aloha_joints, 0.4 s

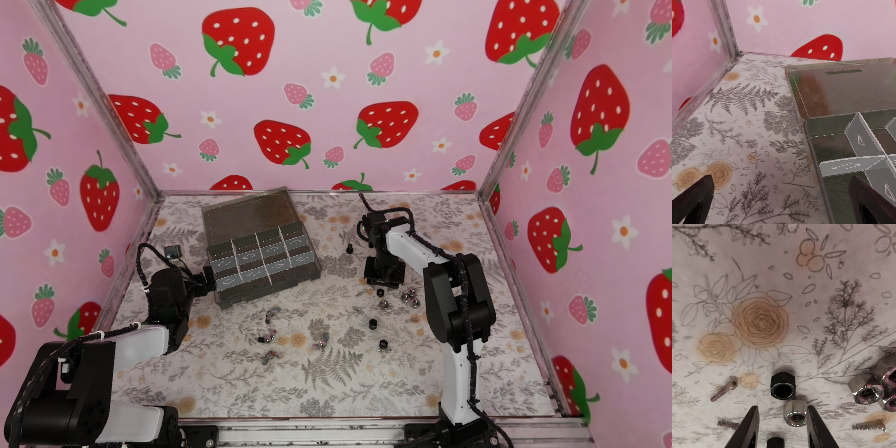R joints 19 118 88 -62 0 31, 361 -182 43, -2 0 -100, -21 -98 1, 35. L joints -1 83 24 35 -13 -4, 383 332 105, 90 20 -39, 21 -98 -2, 95. Camera -106 -53 892, 63 -1 -78, -1 -100 0
[-0.026, 1.455, 0.420, 0.612, -0.228, -0.066, 1.00, 0.338, 2.061, 1.543, -1.075, 0.000, 0.540, 0.37]

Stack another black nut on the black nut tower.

[-0.026, 1.455, 0.420, 0.612, -0.228, -0.066, 1.00, 0.337, 2.074, 1.523, -1.042, 0.001, 0.532, 0.39]
